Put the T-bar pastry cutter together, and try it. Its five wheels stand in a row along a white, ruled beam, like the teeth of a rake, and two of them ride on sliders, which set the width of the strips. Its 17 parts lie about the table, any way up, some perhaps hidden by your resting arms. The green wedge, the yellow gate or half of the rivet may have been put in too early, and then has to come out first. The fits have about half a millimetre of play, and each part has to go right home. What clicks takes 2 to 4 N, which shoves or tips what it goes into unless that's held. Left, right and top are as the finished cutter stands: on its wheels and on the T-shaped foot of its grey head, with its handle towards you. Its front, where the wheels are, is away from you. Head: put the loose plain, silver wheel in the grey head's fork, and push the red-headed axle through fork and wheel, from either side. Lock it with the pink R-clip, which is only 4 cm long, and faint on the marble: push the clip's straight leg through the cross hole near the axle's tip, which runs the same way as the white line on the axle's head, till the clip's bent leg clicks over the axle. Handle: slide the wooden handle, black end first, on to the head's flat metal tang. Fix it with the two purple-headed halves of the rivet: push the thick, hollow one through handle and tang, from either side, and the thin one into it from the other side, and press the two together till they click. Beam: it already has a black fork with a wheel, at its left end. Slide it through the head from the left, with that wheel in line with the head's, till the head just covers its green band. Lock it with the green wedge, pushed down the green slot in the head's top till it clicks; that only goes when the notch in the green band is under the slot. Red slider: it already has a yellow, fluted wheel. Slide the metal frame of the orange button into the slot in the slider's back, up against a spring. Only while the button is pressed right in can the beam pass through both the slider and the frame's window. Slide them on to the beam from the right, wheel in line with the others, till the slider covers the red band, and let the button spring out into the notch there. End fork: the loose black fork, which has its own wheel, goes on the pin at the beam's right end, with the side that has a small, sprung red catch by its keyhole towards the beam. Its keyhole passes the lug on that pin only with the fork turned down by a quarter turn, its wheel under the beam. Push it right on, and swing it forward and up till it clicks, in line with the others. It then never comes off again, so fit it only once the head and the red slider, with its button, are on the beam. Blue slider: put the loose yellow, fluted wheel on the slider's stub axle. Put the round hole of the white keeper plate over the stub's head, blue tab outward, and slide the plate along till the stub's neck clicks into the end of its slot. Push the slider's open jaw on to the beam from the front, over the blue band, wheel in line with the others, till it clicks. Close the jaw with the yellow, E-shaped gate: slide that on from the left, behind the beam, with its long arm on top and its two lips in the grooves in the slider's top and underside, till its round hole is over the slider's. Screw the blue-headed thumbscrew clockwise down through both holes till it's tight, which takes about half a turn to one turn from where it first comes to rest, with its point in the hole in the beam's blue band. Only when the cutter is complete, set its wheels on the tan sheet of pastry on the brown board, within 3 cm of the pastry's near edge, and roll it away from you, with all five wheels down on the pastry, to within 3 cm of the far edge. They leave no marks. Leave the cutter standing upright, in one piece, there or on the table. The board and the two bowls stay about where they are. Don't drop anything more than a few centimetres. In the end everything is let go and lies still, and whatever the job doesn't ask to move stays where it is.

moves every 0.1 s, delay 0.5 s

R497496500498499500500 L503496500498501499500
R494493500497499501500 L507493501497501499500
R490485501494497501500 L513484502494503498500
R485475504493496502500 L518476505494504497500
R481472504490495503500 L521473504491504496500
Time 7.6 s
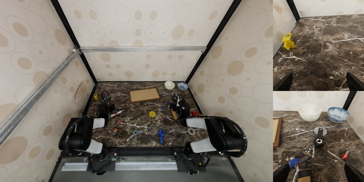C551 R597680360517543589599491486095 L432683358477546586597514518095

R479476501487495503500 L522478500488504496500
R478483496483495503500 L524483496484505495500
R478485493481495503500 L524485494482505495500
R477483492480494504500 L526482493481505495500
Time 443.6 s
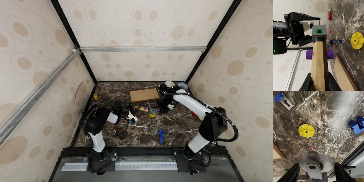C551 R546667331475597493516497401060 L511665338598505521495600500027

R518503506500501493500 L499502494499503501490
R519503508500501493500 L500502494499503501490
R520502511500500493500 L499503494499503501490
R520502512500501494500 L499502493499503501490
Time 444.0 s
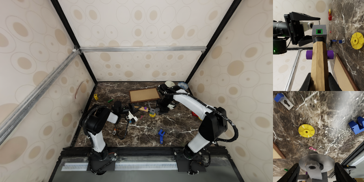C551 R546667331475597493516497401060 L511665338598504521495600500027

R520502511501501493500 L499503492499503500490
R520502509501502493500 L499503491499504501490
R520502507502502492500 L500503490500505501490
R520502507502502492500 L500503490500505501490
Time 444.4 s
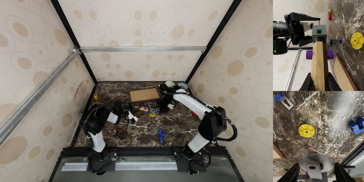C551 R546667332474596492517496402060 L511665339598505521495600500027

R520502507502502492500 L500503490500505501490
R520502507502502492500 L500503490500505501490
R520503507502502492500 L500503490500505501490
R520503506502502492500 L500503490500505501490
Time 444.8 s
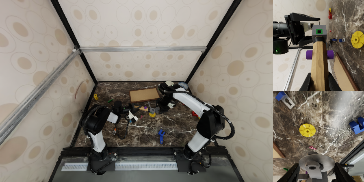C551 R546667333473596490518495402060 L511665339597505522495600499027

R520503506502503491500 L500503490500505501490
R520503506502503491500 L499503490499504501490
R520503507502503491500 L499503491499504501490
R520503508503503492500 L499503491499504500490
R520503508503503492500 L499503492499503500490
R519502509503503492500 L499502493
R519502509503503492500 L499502493
R519502509503503492500 L499502493
R519502509503503492500 L499502493
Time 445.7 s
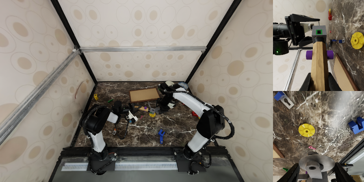C551 R546667332473596489519494402060 L511665339598505521495600499027

R519502509503503492500 L499502493
R519502509503503492500 L499502494
R518502508503502492500 L499501495
R517502506503502492500 L499502497
R516503505503501492500 L499502498
R516503504503501492500 L499502499
R515503504503501492500 L499502500
